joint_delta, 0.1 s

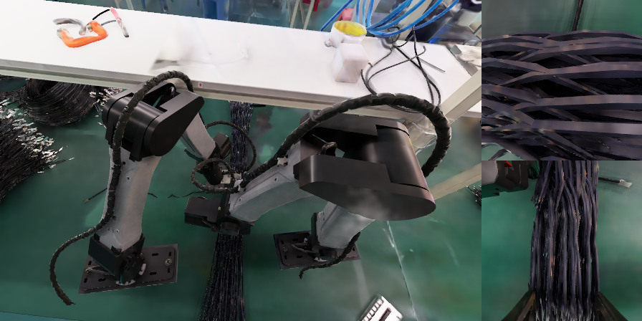R joints 74 100 35 -24 14 85, 102 -19 97, 25 -4 -97, -18 -98 0, 57. L joints -36 129 55 -9 13 61, 247 1 18, -6 -25 -97, -99 14 2, 2. Camera -76 11 714, 53 -11 -84, -11 -99 6

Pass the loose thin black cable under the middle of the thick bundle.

R501497495501502500461 L502499497507499501498
